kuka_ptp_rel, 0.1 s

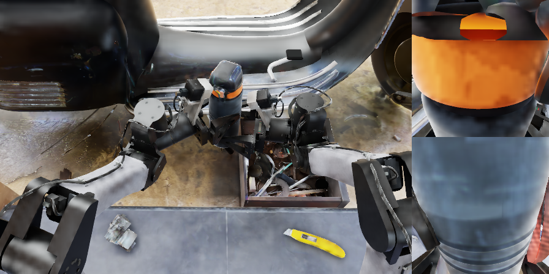R joints 13 113 61 43 -67 -4, 412 -10 182, 17 98 -5, 98 -17 -8, 92. L joints -21 100 55 46 38 -1, 419 0 244, 51 -86 -1, -86 -51 1, 73. Camera -17 25 807, 53 2 -85, 2 -100 -2

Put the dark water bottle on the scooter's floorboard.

R: PTP_REL {A1 0.32, A2 0.23, A3 0.21, A4 0.22, A5 0.37, A6 0.27}
L: GRIP(31.2)
